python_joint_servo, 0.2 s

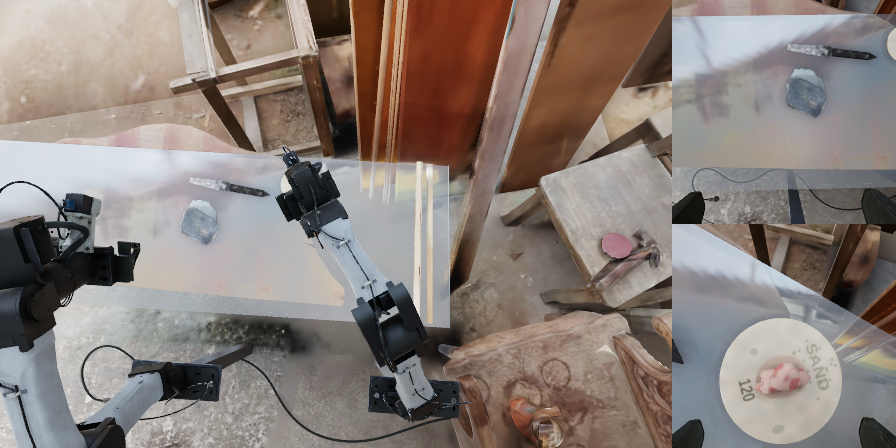R joints 32 126 95 -26 1 1, 466 11 46, 47 28 -84, 52 -85 1, 91. L joints 13 76 97 -84 7 12, 270 321 298, 47 -1 -88, -1 -100 1, 92. Camera 188 -87 1048, 19 1 -98, 6 -100 0
right.servo_j([0.565, 2.204, 1.661, -0.453, 0.014, 0.009])
right.gripper.move(0.091)
left.servo_j([0.231, 1.325, 1.693, -1.466, 0.123, 0.202])
left.gripper.move(0.092)

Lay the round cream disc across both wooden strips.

right.servo_j([0.566, 2.255, 1.659, -0.456, 0.013, 0.011])
right.gripper.move(0.092)
